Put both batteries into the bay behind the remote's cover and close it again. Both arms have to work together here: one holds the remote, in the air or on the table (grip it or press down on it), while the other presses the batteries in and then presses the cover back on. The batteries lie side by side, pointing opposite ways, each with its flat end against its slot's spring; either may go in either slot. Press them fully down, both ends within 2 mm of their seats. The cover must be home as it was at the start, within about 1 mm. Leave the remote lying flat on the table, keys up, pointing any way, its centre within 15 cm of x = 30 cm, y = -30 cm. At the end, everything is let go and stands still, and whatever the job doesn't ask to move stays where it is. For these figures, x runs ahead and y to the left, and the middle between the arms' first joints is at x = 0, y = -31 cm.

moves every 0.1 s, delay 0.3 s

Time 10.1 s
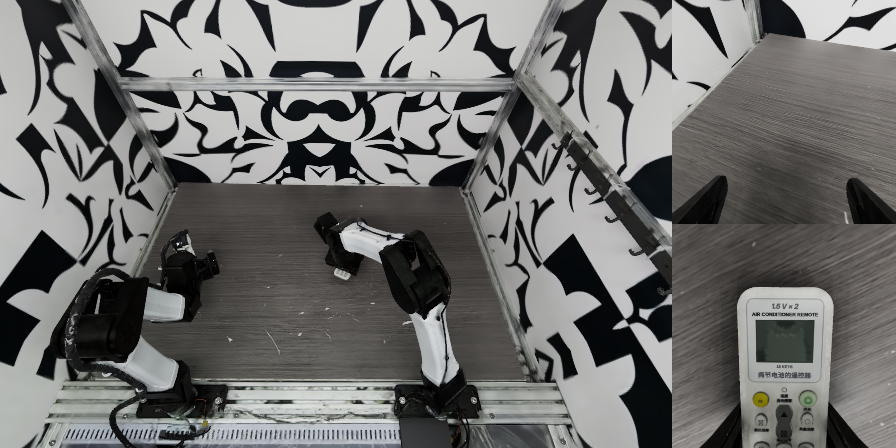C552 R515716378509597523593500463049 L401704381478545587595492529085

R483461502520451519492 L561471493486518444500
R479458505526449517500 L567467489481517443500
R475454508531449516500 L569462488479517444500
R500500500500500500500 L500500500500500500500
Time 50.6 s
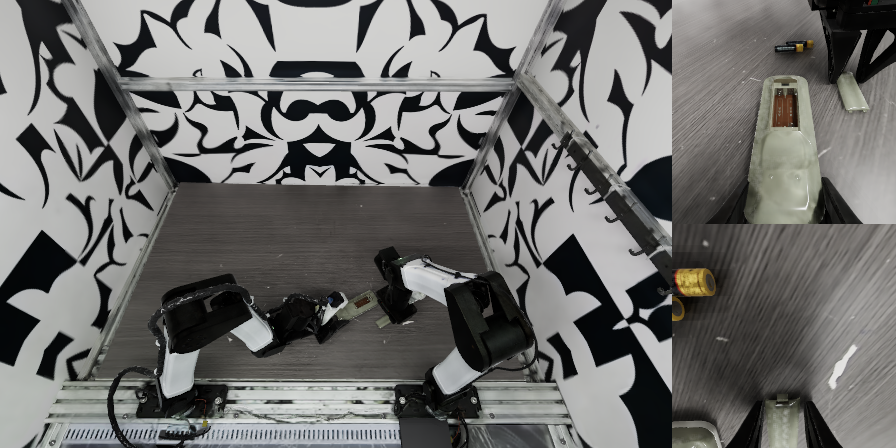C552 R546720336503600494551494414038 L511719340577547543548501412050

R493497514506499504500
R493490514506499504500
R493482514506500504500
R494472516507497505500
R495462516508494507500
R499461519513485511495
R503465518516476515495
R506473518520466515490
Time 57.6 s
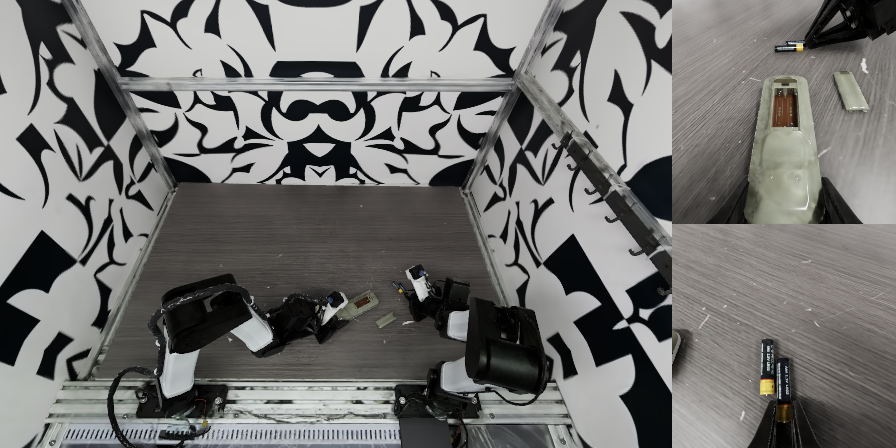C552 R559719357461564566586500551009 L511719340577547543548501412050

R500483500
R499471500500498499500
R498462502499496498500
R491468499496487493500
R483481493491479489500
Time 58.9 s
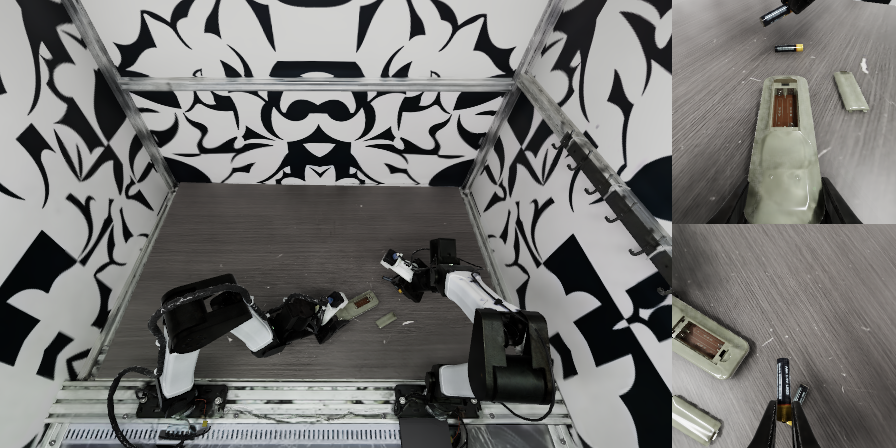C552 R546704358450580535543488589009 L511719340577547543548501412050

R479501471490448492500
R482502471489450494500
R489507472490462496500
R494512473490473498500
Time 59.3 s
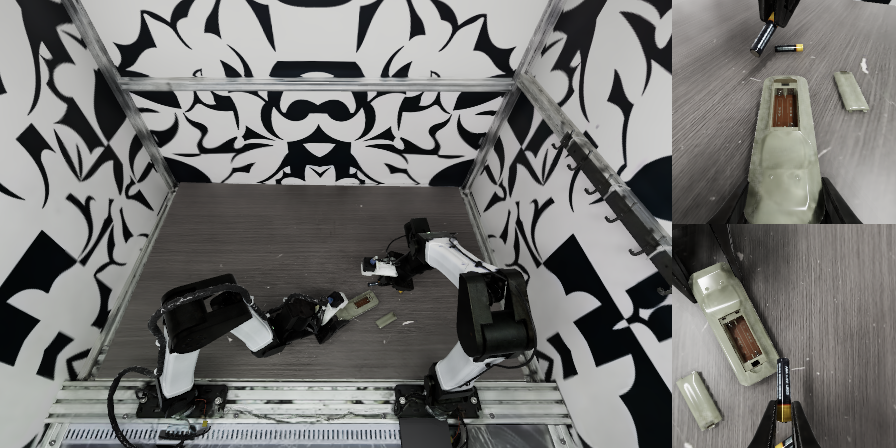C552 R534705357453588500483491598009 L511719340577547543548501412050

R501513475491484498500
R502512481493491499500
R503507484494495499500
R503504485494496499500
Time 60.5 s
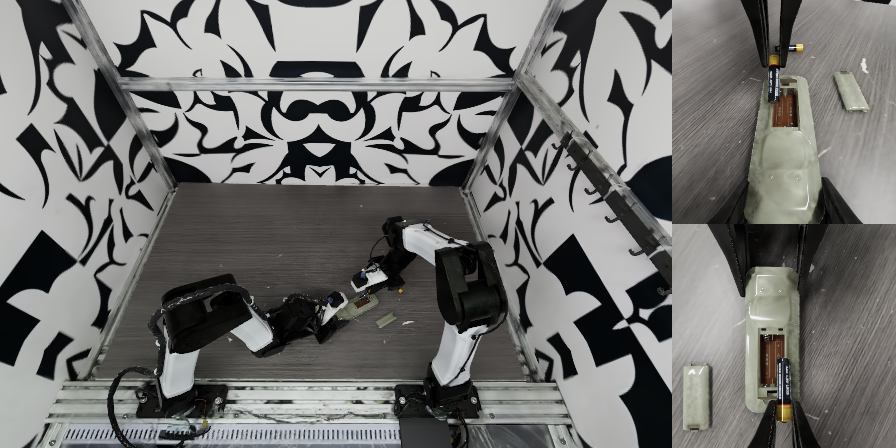C552 R530710352458589480450496587009 L511719340577547543548501412050

R500500498
hold
hold
hold
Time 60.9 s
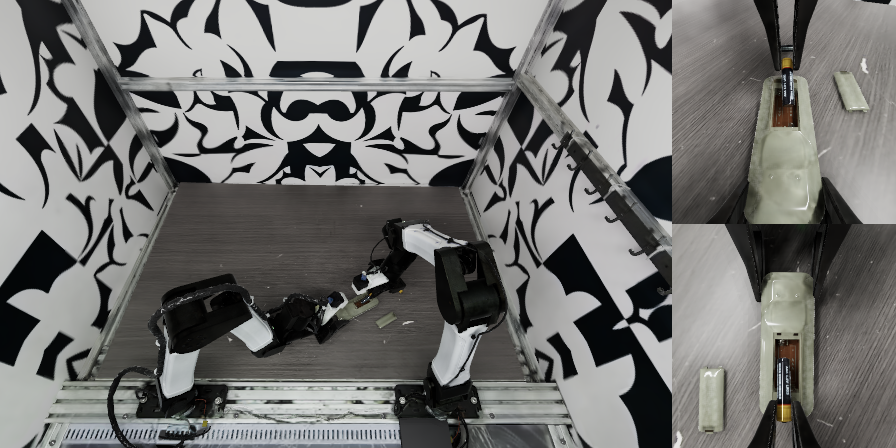C552 R531710350459588476449500586009 L511719340577547543548501412050

hold
R499502501
R499504501500501500500
R498506501
R498508501
R498505503
R498503503
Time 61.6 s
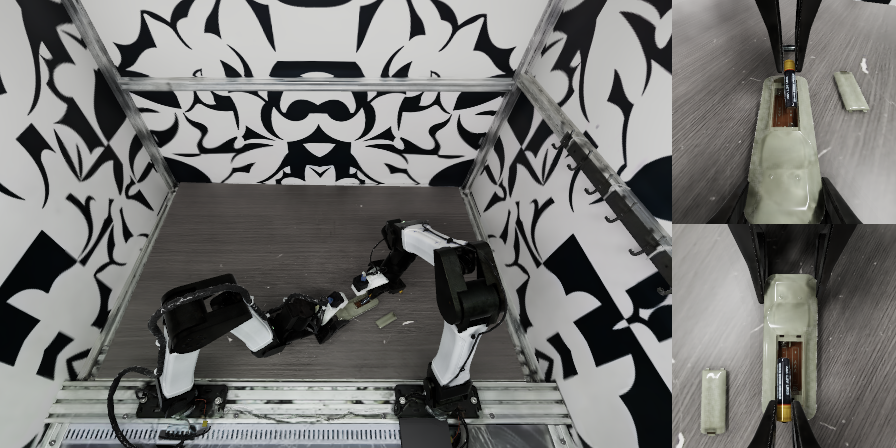C552 R530711349460588475449501586009 L511719340577547543548501412050

R499503502
R499504502
R499505501
R500506501
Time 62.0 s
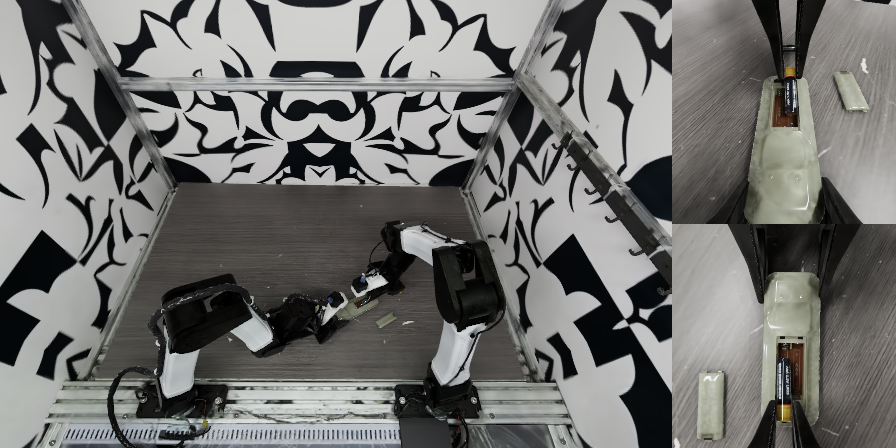C552 R530712349460588475449501586009 L511719340577547543548501412050

R499504501
R500503501
R498502500
R497502499
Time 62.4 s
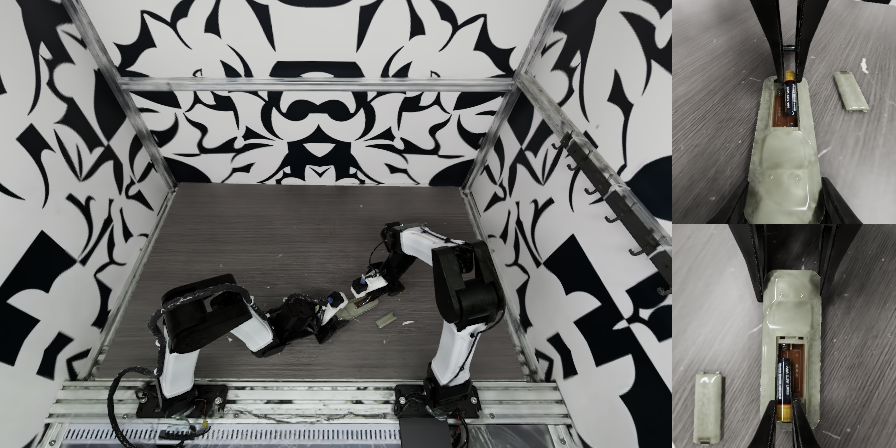C552 R530713349459588476449500586009 L511719340577547543548501412050

R496501499
R496501498
R497501499
R498501499
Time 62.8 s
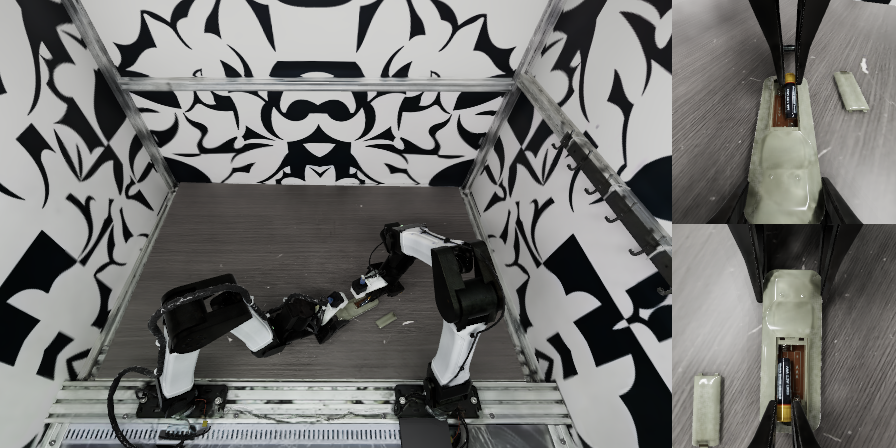C552 R530714349459588476449500586009 L511719340577547543548501412050

hold
hold
R499501500501502500514
R499501500501502500510
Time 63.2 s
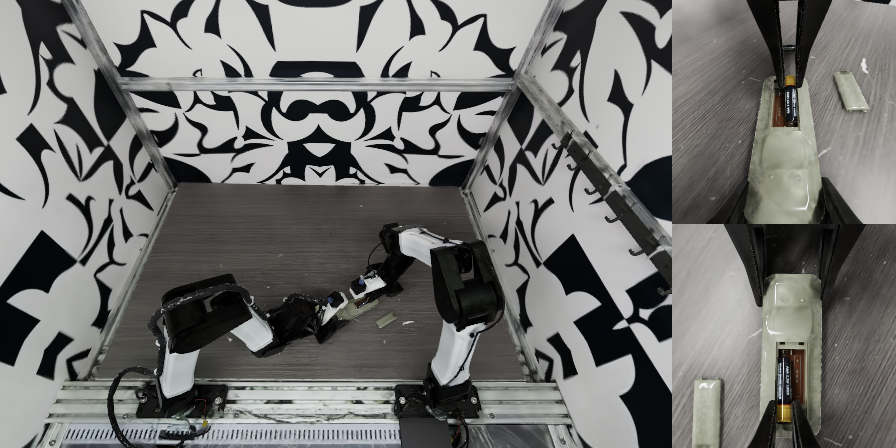C552 R529714348459588475449501586009 L511719340577547543548501412050

R499499502501502500505
R499496506503502500500
R500496506503501500500
R500496505
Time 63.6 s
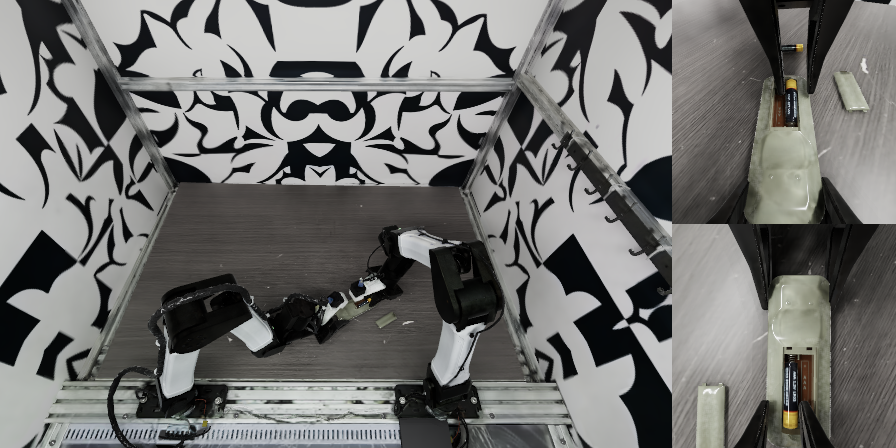C552 R529715347460588474450502586020 L511719340577547543548501412050

R500496504
R500489504
R500484503
R500481502498506497500
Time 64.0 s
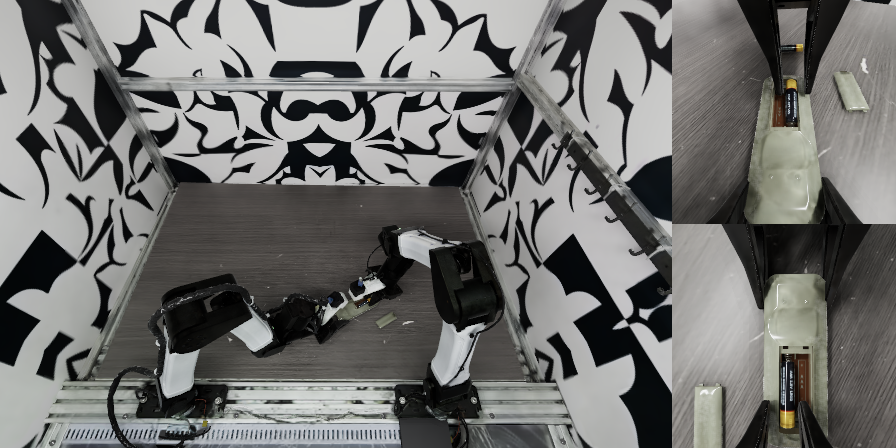C552 R529715347459588475451502587020 L511719340577547543548501412050

R501481499495512494500
R502489496489524488500
R503496493485534483500
R504501494484542479500
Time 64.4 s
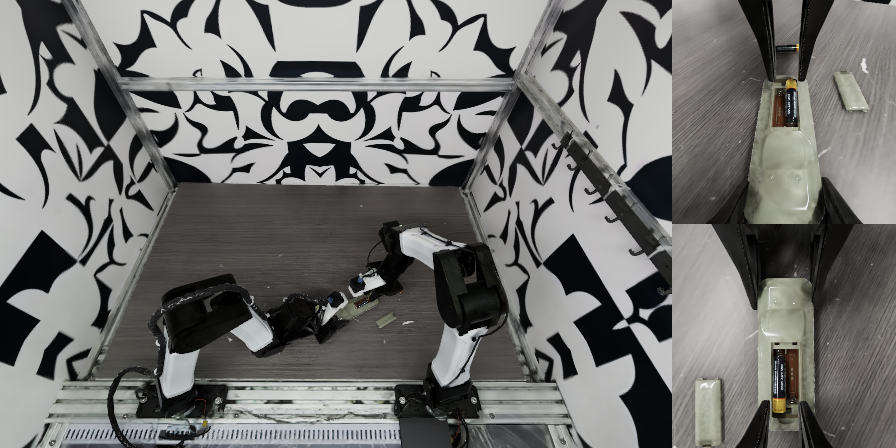C552 R529710349460589479454500589020 L511719340577547543548501412050

R505502496484547477500
R506502498486550477500
R507502499488552477500
R507501501491554478500
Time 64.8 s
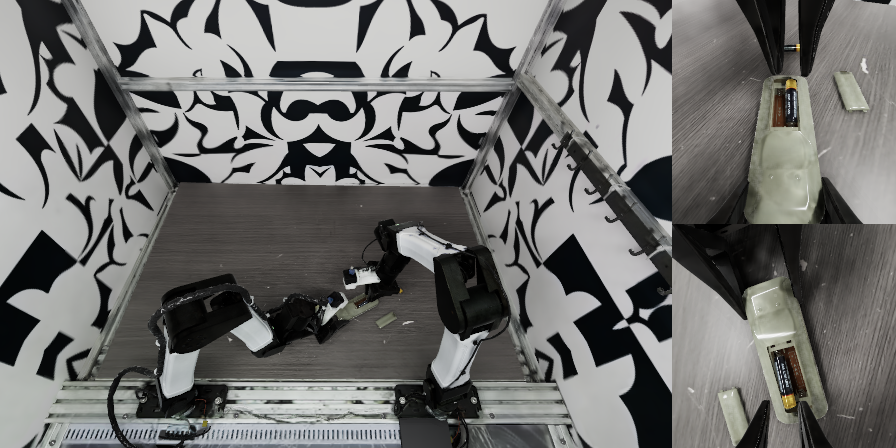C552 R529710347468593479488518598020 L511719340577547543548501412050

R506500501493554479500
R506500502495555480500
R506501502497556481500
R506502502499556482495
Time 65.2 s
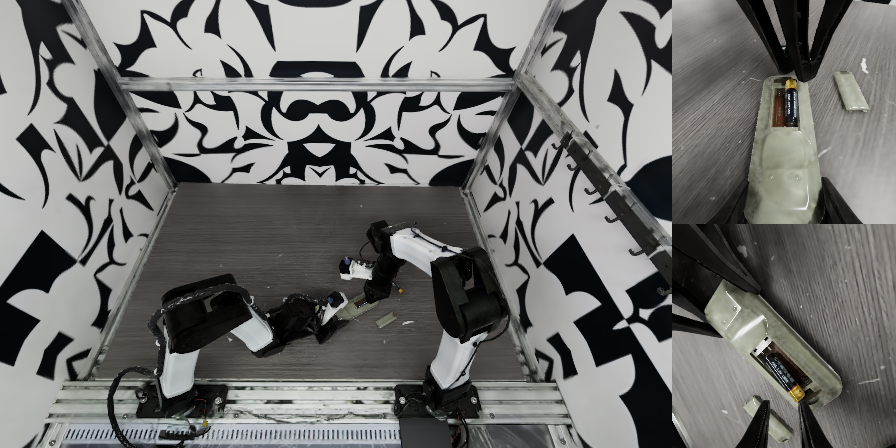C552 R530710347480596482541525588020 L511719340577547543548501412050

R506502503500556483495
R506502503502556484495
R506502504503557484500
R505501505505557485495
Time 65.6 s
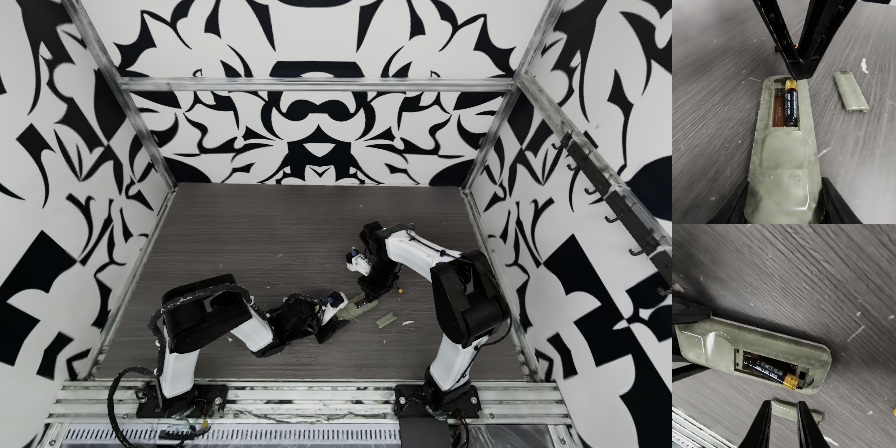C552 R531710347490599487583515554015 L511719340577547543548501412050

R505500506507557486500
R505499507509557488500
R505498507511557489500
R505496508514558491500
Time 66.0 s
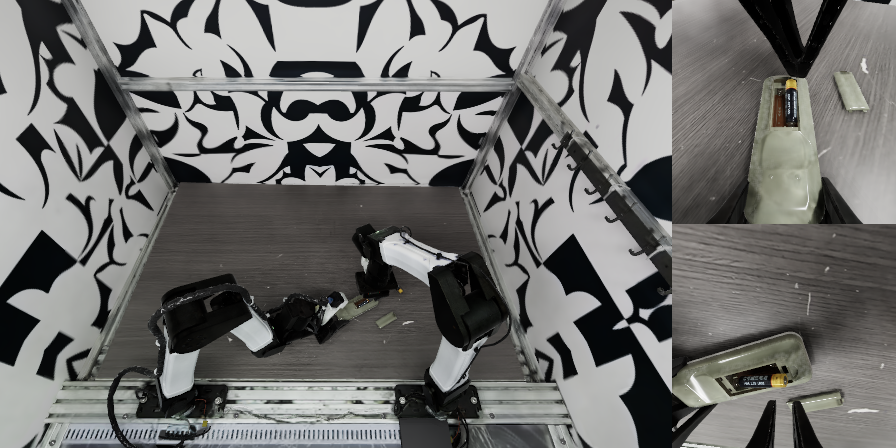C552 R531710347501600492600500504009 L511719340577547543548501412050

R505496509516558492500
R505496509517556493500
R505497509517554493500
R506501508517543492500
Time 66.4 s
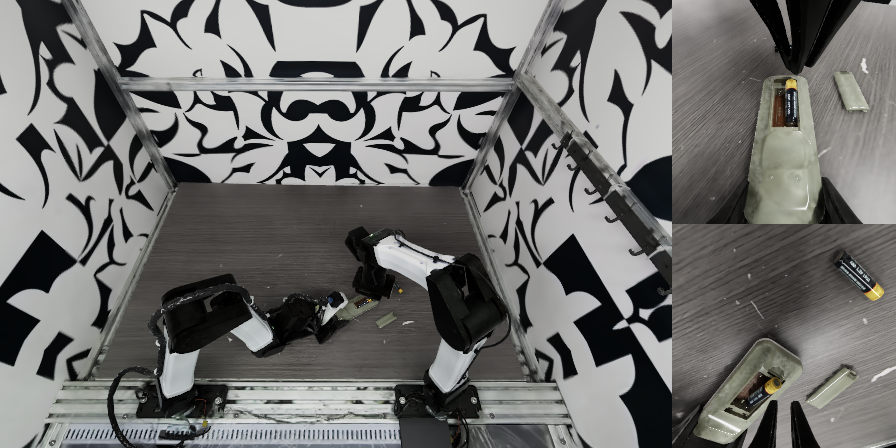C552 R531709347508600498590492458009 L511719340577547543548501412050

R507504508517532490500
R508506507514520489500
R508507507511512489500
R508507507507507491500
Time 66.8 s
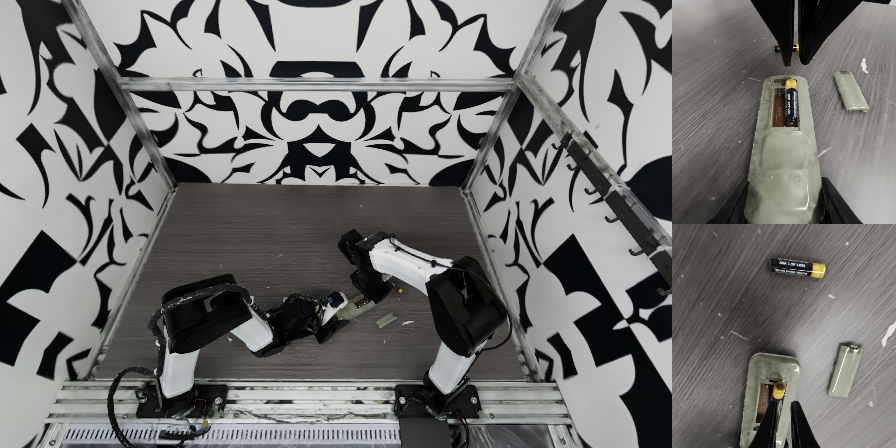C552 R531708349517598508558497418009 L511719340577547543548501412050

R508508505504504493500
R508509504502502494500
R507509502501500495500
R506509502500500495500
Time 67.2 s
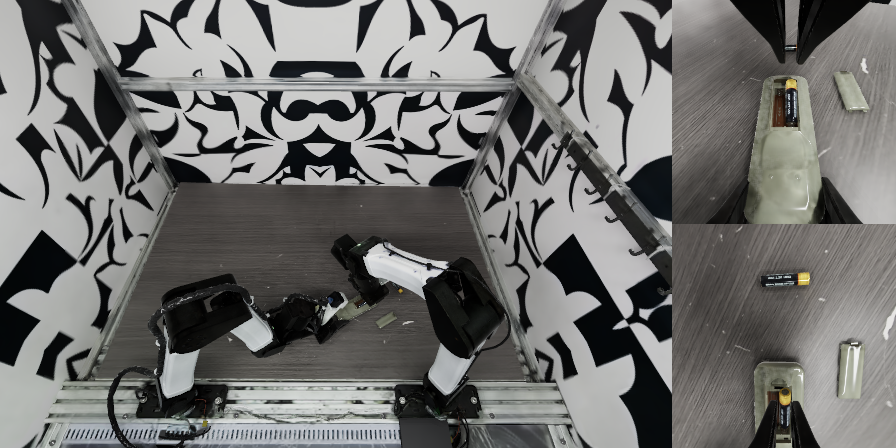C552 R532708350524596515549501413009 L511719340577547543548501412050

R506508502500500495500
R504507502500500496500
R503504501
hold
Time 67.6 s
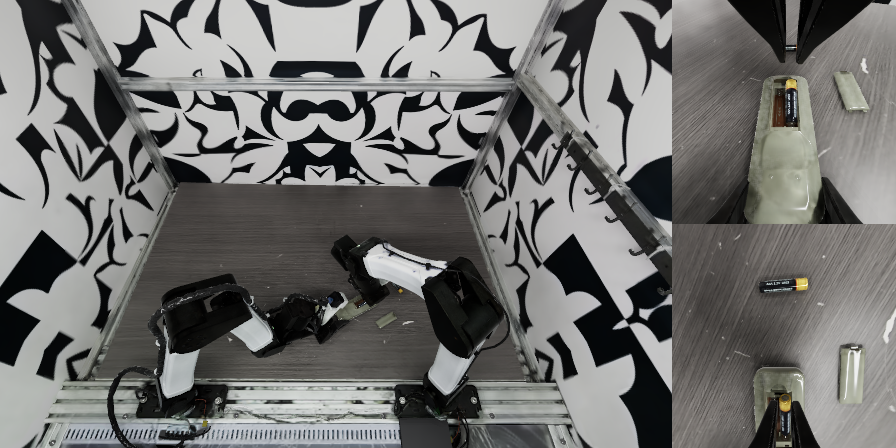C552 R532709350525596515549501413009 L511719340577547543548501412050

hold
hold
hold
hold
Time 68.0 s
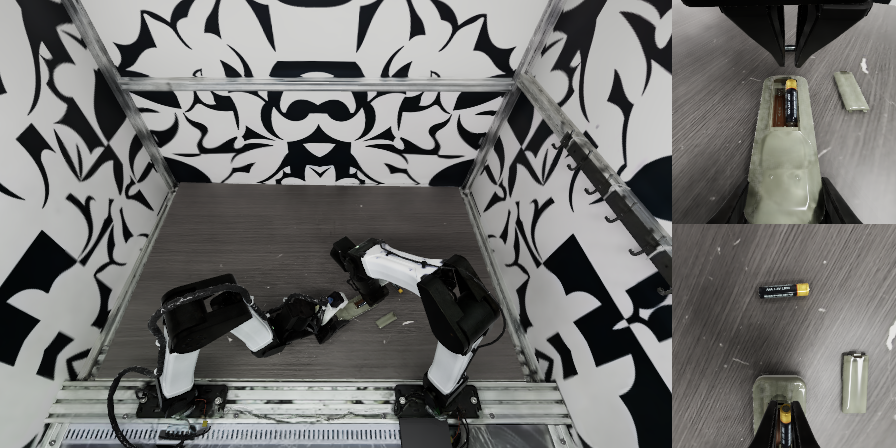C552 R533710351528595516549500413009 L511719340577547543548501412050

R500504499
R500507499
R500510499
R500510500
R499507501
R498503502
R497501501
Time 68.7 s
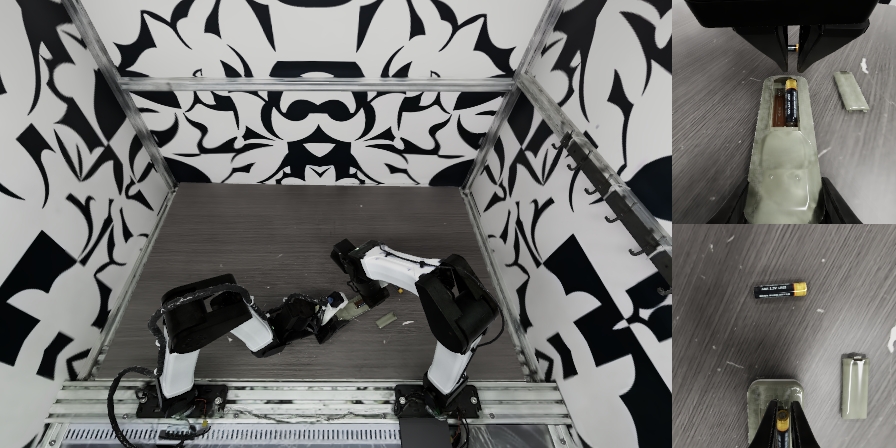C552 R534713350528595515549499413009 L511719340577547543548501412050

R496500499
R495500498
R495501497
R496501497
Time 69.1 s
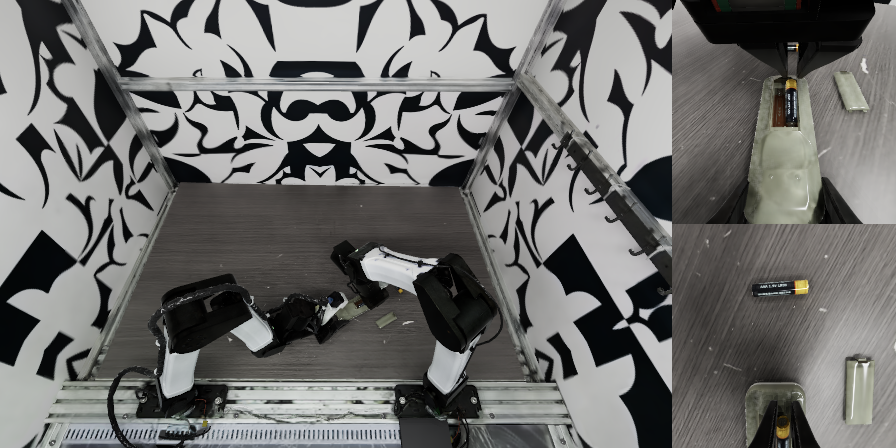C552 R533714350528595515549500413009 L511719340577547543548501412050

R496501497
R497501498
R497501498
R497501498
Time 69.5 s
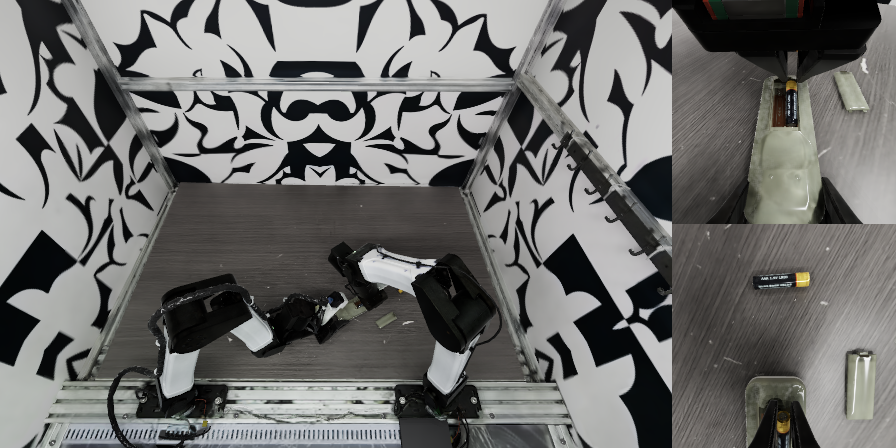C552 R532714350528595516549500413009 L511719340577547543548501412050

R497501498
R497501498
R497501498
R497501498
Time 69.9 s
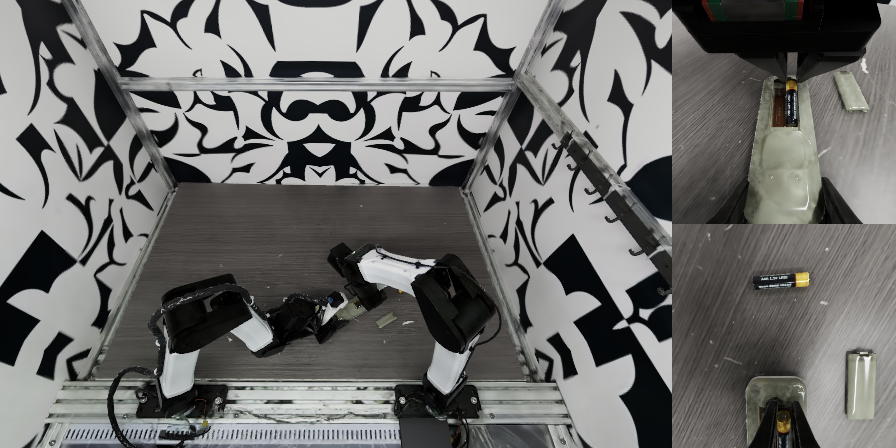C552 R532714350529594517549500413009 L511719340577547543548501412050

R498501498
R498500498
R498500498
R498501498
R498500498
R498500498
R497501498
R496501498
R495501497
R494501496
R493501496
R493500496
R494500497
R495500497
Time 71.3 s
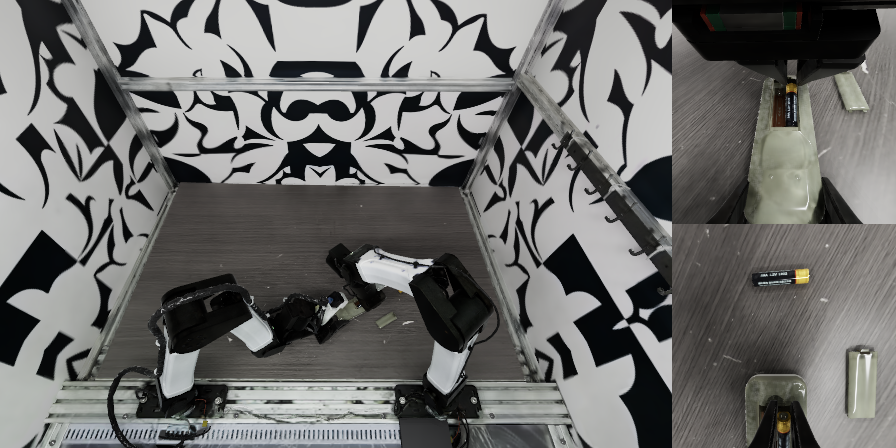C552 R531714349529594516549500413009 L511719340577547543548501412050

R495500497
R496500497
R496500497
R496500497
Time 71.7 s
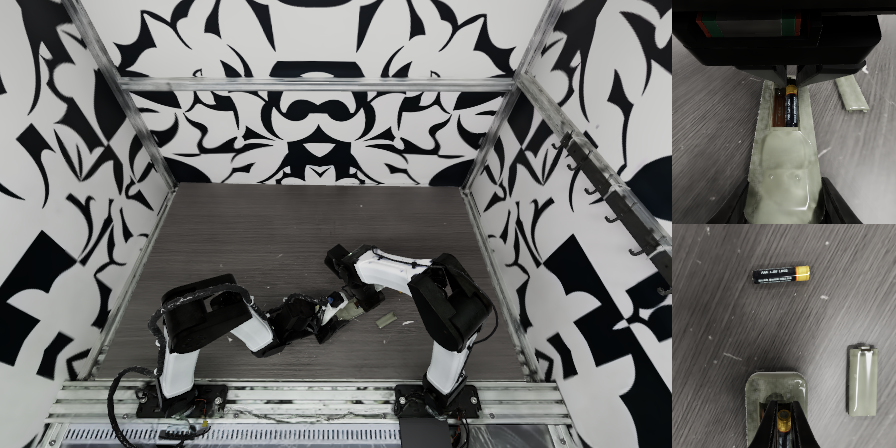C552 R531714349530594517549500413009 L511719340577547543548501412050

R496500497
R496500497
R496500498
R497500498
R497500498
R497500498
R497500498
R497500498
R497501498
R497501498
R498501498
R498501498
R498501498
R498501498
R498501499
R498501499
R498501499
R498501499
R497502498499500501495
R496502497499499501495
R496504497499499501495
R496505497499500501495
R496506497499500501495
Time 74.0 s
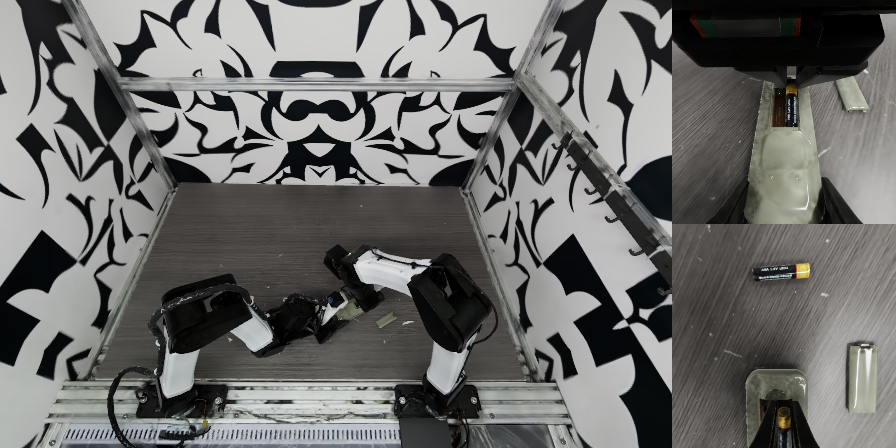C552 R531714349530594517549500413008 L511719340577547543548501412050

R496508497499500501506
R496508497
R496507497
R496507497
R496508497
R496508497
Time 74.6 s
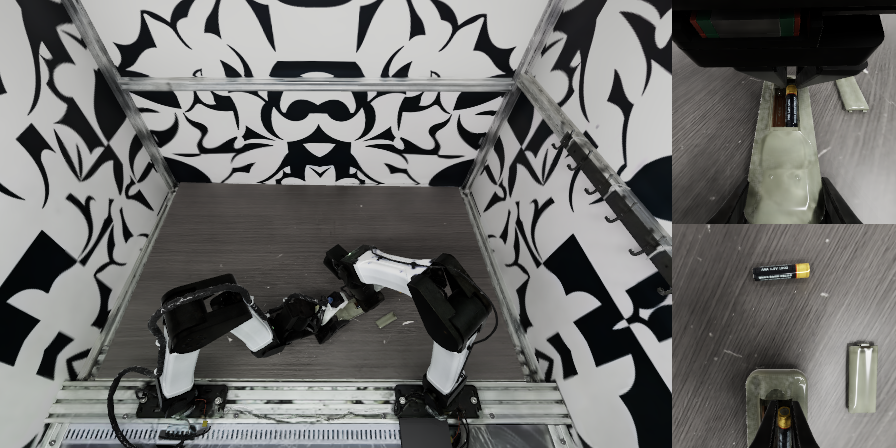C552 R531714349530594517549500413008 L511719340577547543548501412050

R496507497
R496507497
R496507497
R496507497
R496507497
R496507497
R496507497
R496507497
R497505498
R498502499
R499500499500500500500
R500498500
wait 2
R499495500
R499491500499499501500
R499491500
R500493500
R507492506503500498506
R516490515507502494500
R500500500500500500506
hold
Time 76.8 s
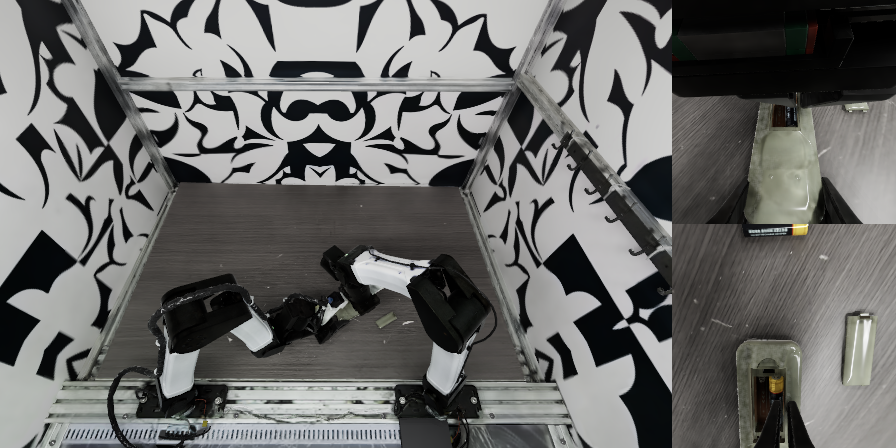C552 R525714344522597509550496414002 L511719340577547543548501412050

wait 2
R501496501
R501491501
R504490504502500498500
R506488506503501497500
R514490513507501494506
R517491519510501492500
R518492522512501491500
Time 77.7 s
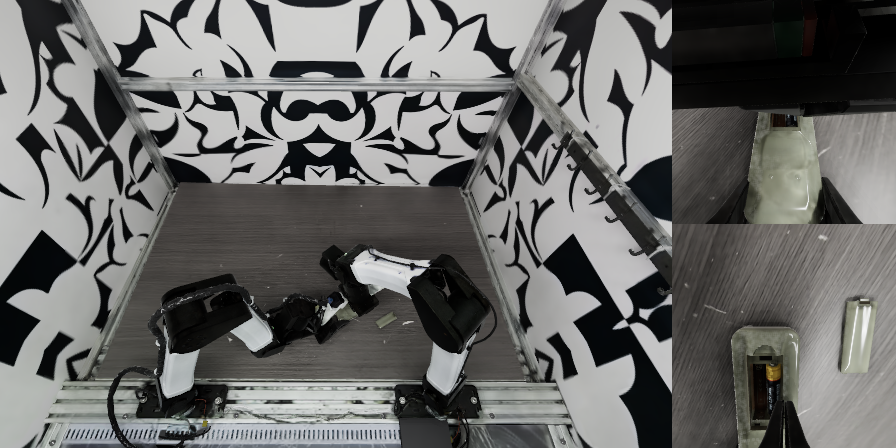C552 R524714343520598506550495414000 L511719339577547542548501412050

R520492524513502490500
R520492524513502491500
R519492523512501491500
R518493522512501492500
